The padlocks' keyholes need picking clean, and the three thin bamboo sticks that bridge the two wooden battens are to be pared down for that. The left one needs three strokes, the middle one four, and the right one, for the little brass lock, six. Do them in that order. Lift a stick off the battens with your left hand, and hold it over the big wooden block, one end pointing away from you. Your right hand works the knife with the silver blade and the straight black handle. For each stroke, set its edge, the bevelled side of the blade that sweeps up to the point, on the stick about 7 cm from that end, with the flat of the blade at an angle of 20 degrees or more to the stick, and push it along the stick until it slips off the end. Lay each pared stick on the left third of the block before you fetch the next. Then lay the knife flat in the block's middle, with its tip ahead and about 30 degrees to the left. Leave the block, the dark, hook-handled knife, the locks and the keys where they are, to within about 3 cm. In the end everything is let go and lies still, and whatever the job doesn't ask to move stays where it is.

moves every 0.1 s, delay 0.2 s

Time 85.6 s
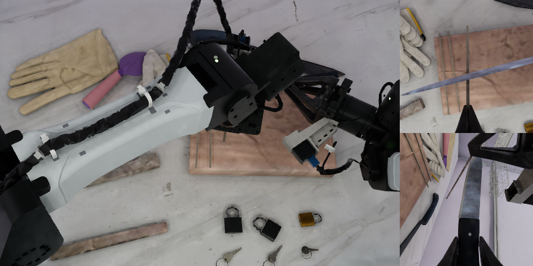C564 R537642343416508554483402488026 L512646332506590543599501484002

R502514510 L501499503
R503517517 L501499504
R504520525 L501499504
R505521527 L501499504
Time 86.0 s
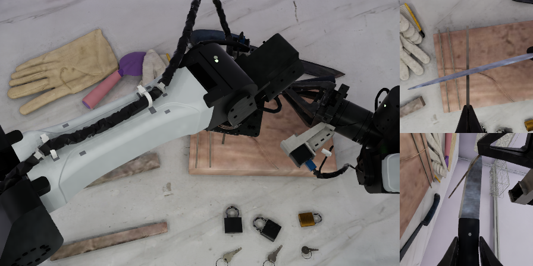C564 R537644345416506554483403485026 L511647331506591541599501484002

R505520526 L501498504
R505520525 L501498504
R506520526 L501499503
R508520526 L501499502
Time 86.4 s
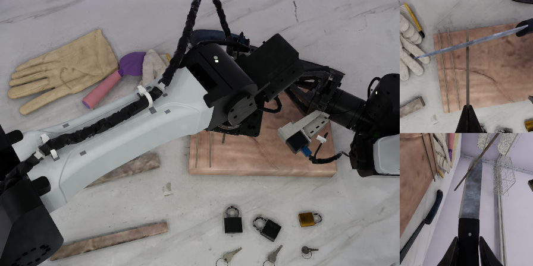C564 R537648353416506554483403485026 L511647331506590542599501484002

R509520527
R509519526
R508499525
R507478524 L499501498
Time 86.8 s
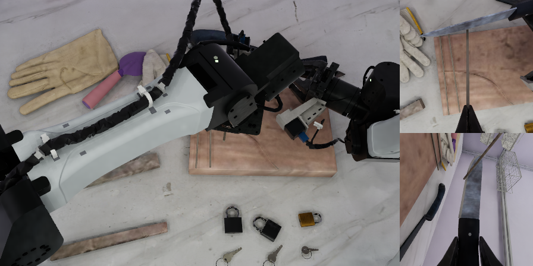C564 R539651362417506555483403485026 L512646333506589545599501485002

R505476517 L498502497
R504481509 L498502496
R503492502 L498502496
R503498500 L498502496
